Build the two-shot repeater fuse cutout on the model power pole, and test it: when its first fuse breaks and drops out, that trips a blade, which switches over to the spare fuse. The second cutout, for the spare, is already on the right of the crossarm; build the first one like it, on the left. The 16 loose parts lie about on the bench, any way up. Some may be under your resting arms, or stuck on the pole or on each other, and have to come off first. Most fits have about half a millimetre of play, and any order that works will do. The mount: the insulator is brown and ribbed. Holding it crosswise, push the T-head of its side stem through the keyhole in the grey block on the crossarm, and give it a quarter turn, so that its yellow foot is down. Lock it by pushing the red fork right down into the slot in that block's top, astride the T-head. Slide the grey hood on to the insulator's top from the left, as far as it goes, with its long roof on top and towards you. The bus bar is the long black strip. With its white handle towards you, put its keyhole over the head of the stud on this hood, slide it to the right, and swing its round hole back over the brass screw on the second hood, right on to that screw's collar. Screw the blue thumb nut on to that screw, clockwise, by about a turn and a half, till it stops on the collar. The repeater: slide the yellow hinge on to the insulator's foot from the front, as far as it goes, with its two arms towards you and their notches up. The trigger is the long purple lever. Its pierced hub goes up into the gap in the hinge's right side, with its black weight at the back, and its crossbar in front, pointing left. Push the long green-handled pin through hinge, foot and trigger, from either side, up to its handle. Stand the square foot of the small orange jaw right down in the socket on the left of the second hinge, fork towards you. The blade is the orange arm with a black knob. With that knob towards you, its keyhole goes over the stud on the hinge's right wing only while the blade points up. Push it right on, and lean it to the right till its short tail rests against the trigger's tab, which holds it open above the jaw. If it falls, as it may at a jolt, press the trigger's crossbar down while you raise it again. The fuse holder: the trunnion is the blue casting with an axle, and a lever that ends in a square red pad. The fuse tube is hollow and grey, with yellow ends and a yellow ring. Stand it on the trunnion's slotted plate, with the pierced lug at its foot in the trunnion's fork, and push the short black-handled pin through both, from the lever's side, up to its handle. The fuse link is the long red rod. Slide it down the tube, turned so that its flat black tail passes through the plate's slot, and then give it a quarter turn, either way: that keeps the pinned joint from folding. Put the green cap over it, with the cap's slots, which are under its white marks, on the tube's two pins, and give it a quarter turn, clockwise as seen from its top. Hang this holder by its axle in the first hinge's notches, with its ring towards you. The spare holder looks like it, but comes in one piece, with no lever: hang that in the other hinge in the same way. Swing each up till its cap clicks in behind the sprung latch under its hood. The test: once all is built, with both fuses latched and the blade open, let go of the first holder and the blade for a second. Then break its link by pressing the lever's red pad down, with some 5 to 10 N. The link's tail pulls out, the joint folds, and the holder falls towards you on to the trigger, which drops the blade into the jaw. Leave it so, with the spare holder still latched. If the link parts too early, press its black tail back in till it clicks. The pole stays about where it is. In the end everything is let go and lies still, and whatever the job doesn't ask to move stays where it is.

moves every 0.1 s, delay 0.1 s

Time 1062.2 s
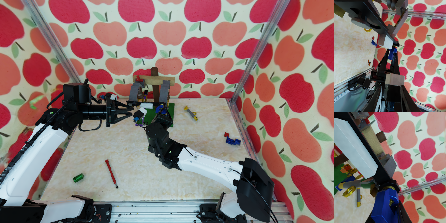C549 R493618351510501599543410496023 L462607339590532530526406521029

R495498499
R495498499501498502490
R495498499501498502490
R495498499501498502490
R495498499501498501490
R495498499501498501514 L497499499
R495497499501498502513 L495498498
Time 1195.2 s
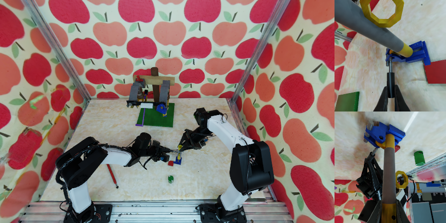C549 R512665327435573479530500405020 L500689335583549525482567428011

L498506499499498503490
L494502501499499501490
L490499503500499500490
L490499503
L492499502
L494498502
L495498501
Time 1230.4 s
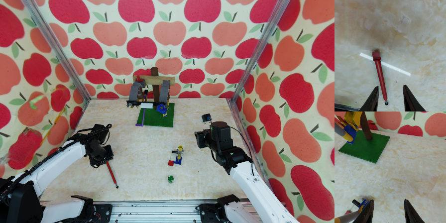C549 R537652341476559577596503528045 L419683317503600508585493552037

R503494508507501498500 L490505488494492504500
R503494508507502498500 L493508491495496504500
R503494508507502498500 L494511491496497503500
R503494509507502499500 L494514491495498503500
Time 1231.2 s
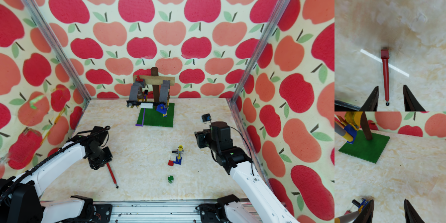C549 R537652342476559577596503528045 L418686316502600507583494556037

R503494508507502499500 L494507493495498503500
R503494508507502499500 L495506492495499503500
R503494508507502498500 L495506491495499503500
R503494508507502498500 L495506491495498503500
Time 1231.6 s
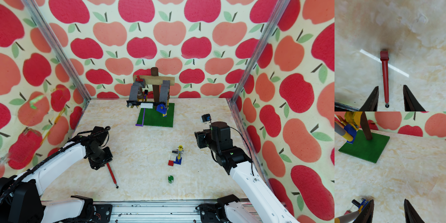C549 R537652342476559577596503528045 L418686316502600507582494556037

R503494508507502499500 L494506491495498503500
R503494508507502499500 L494506491495499503500
R503494508507502499500 L495506491495499503500
R503494508507502499500 L495506491495499503500
R503494508507502499500 L494507491495499503500
R502493508506502499500 L494506491495499503500
R502492507506501499500 L494506491495499503500
R501493505504501499500 L494506490495499503500
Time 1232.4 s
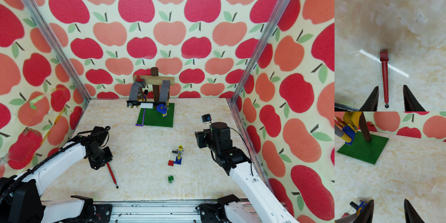C549 R538652343477556579596501527045 L418686316502600508582494556037

R500495504503500499500 L494506490495499503500
R500496503 L494506490495499503500
R500496503 L495506491495499503500
R500496502 L494506491495499503500
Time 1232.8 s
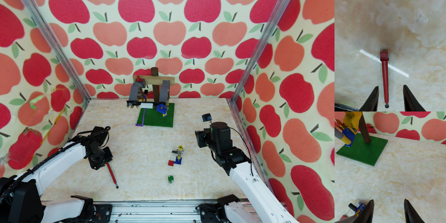C549 R538651343478556580596501527045 L417687316502600507582494556037

R499496502 L495505491495499503500
R499497503 L495505492495499503500
R500496503 L496505492495499503500
R500497502 L496505492495499503500
R499497502 L496505492495499502500
R499497502 L496505492495499502500
R500497502 L496505492495499502500
R499497502 L496505492495499502500
R499497502 L496505492495499502500
R499497502 L496504492495499502500
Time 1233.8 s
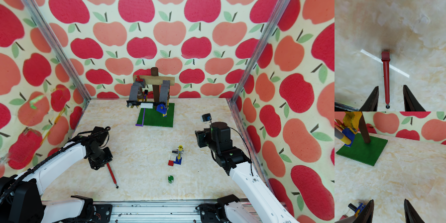C549 R538651343478556580596500527045 L417687316501600507582495557037

R499497502 L497504492496499502500
R499497502 L497502493497499502500
R499497502 L498502495
R500498501 L498501495
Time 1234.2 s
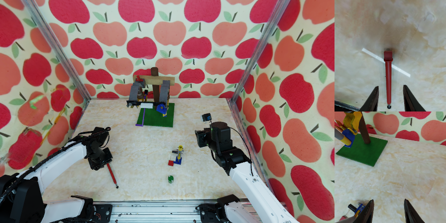C549 R538651343478555581596500527045 L417688315500600505582497557037

L499501496
L499501496
L499501496
L499501496
L499501496
L499501496
L499501497
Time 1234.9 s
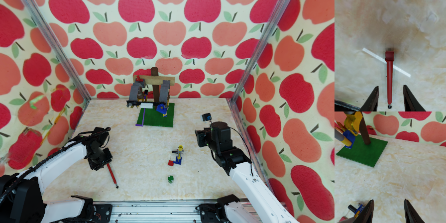C549 R538650343478554581596500527045 L416688315500600504582498558037

L499501498
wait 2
L500507498
L501515498500501499500
L501519499
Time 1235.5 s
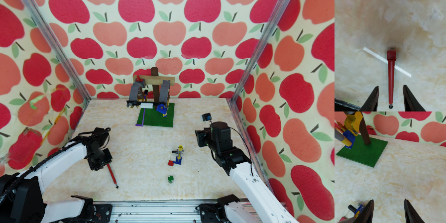C549 R538650343478554581596500527045 L416690313499600501582500558037

L502518504
L503513508503501498500
L503511509504501498500
L503509509504501498500
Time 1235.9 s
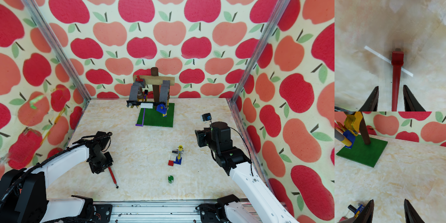C549 R538650343478554581596500527045 L416695312499600500582501558037

L503508507503501498500
L503508507503501498500
L503508507503501498500
L503508506502501498500
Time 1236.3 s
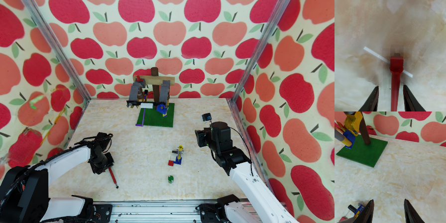C549 R538650343478554581596500527045 L416698312499600501582500558037

L503505506502501498500
L503502506503501498500
L502501505503501498500
L502501505502501498500
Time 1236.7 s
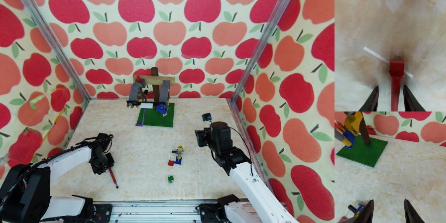C549 R538650343478554581596500527045 L416699312499600501582500558037

L502501505502501498500
L502501504502501498500
L502501505502501498500
L502501505502501498500
L502501505502501498500
L503501505503501498500
L502501505503501498500
L502501504
L502501504
L502501504
L502501504
L502501504
L502501504
L502501504
L502501504
L502501503
L502501504
L502501504
L502501504
L502501503
L502501503
L502501503
L502501504
L502501503
L502501503
L502501504
L502501503
L502501504
L502501503
L502501503
L502501503
L502501504
L502501504
L502501504
L502501503
L502501503
L502501503
L502501503
L502501503
L502501504
L502501504
L502501503
L502501503
L502501504
L502501503
L502501503
L502501503
L502501503501500499463
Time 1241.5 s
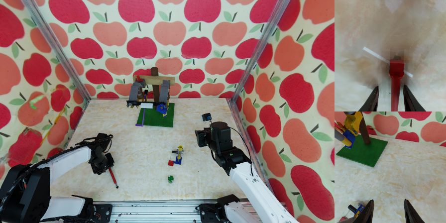C549 R538650343478554581596500527045 L416699312500600501582500557037

L502501503501500499463
L500501500500500500484
L499501498499500500490
L499501498499500500490
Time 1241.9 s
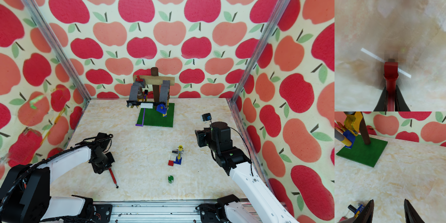C549 R538650343478554581596500527045 L416699314501600503582497557011

L499501498499500500490
L499501498
L499501497
L499501497
L499501497
L499501497
L499501497
L499501497
L499501498
L499501498
L499501498
L499501498
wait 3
R492497499501496500514 L500494498
R485494498501492500514 L500487498
R479491496502488499508 L500480499
R474488496503485500500 L500474500
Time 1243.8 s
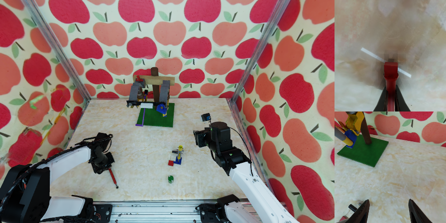C549 R537650343476554580596499529059 L416699313501600502582498557011

R466482493504480499500 L503464504502502500490
R459476491506475499500 L505459506503503499490
R466477493505480500500 L504467503502503499490
R466477490505479500500 L512476506505508495490
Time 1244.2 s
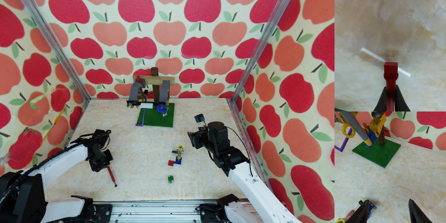C549 R527647341461551576588497547059 L417689315502600505582496557011

R463478486505477499500 L520484508507514491490
R469481488504481499500 L519487509507513491490
R467480485505479499500 L524485514511516489490
R466480483505477499500 L528484517514518488490
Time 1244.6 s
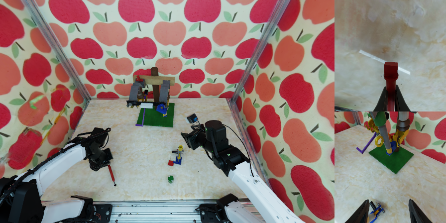C549 R519642338449548571579493561059 L419688316508599508587490548011

R472483485504481499500 L524486515512515490490
R469480482505479499500 L526485515513516490490
R467479478506477499500 L528483516514518489490
R472483481504480500500 L524484513512515491490
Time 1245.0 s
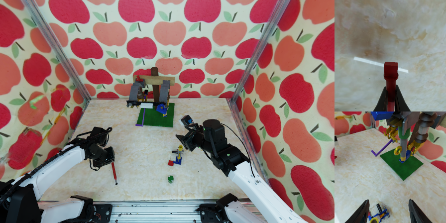C549 R512638334438546564567489573059 L424686319516598515591480536011

R472481479505479500500 L526481514515517490490
R471480476506477500500 L528480515516519489490
R475483479505481500500 L524482512514516490490
R474480475506479501500 L527479514515517490490
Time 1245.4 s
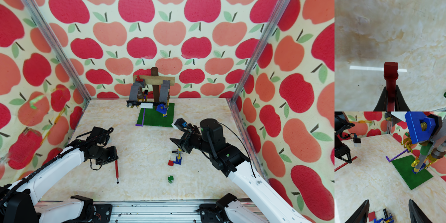C549 R503633327425541552550483585059 L430683322527594523593469518011

R473479472507477501500 L529477513517519489490
R469474465509473501500 L533472514520522488490
R468472462510471502500 L534469514522523488490
R471473459510471502500 L535467513523524488490
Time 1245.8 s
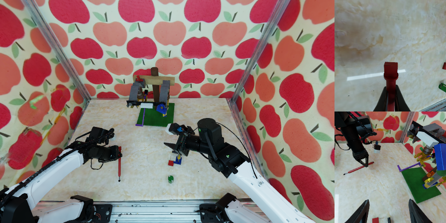C549 R496627319415537538531476592059 L436680324538588529592461498011

R473475458509471502500 L535466512524525488490
R475476457509471502500 L534465509524525488490
R477476456510472503500 L534463508525525488490
R473487469506479502500 L534461506525524489490
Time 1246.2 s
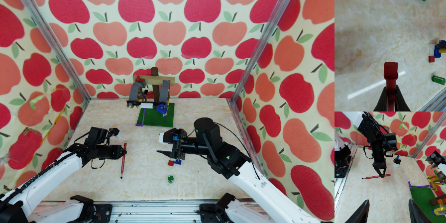C549 R489620308407531519507466594059 L443674326551579534586456473011

R469497482503487501500 L534460505526524489490
R476500493501493501500 L532459503527524489490
R486497499501497501500 L531459502527524489490
R496492502 L530458499527524489490
